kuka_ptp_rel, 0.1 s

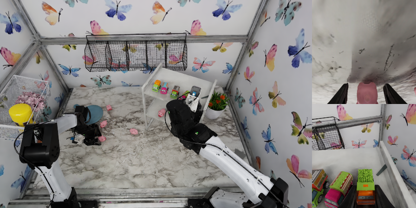R joints 41 70 68 -23 63 25, 333 -222 357, 88 -43 -20, -44 -90 -5, 26. L joints 1 111 67 -43 20 -99, 343 258 17, 6 -34 -94, 98 18 0, 53. Camera -122 -61 893, 63 -1 -77, -1 -100 0

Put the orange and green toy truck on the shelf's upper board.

R: PTP_REL {A1 0.05, A2 0.10, A3 0.17, A4 -0.14, A5 0.01, A6 0.09}
R: GRIP(22.7)
L: PTP_REL {A1 -0.01, A2 0.00, A3 -0.21, A4 0.04, A5 -0.06, A6 -0.03}
L: GRIP(53.2)
